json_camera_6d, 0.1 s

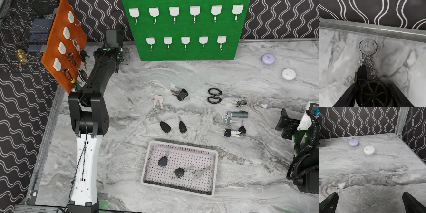R 452 26 810, 26 -68 69, 97 19 -18, 90. L -183 -212 1091, -12 -17 98, 99 -14 10, 47. Camera 868, -11 -45 -89
{"right": {"position": [0.452, 0.026, 0.810], "rotation": [0.010, -0.709, -0.705, 0.966, 0.190, -0.178], "gripper": 0.090}, "left": {"position": [-0.183, -0.212, 1.091], "rotation": [-0.119, -0.975, -0.186, 0.986, -0.139, 0.096], "gripper": 0.047}}

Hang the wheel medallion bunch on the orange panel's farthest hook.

{"right": {"position": [0.452, 0.026, 0.810], "rotation": [0.010, -0.708, -0.706, 0.965, 0.190, -0.178], "gripper": 0.090}, "left": {"position": [-0.184, -0.214, 1.087], "rotation": [-0.120, -0.974, -0.193, 0.985, -0.141, 0.095], "gripper": 0.043}}
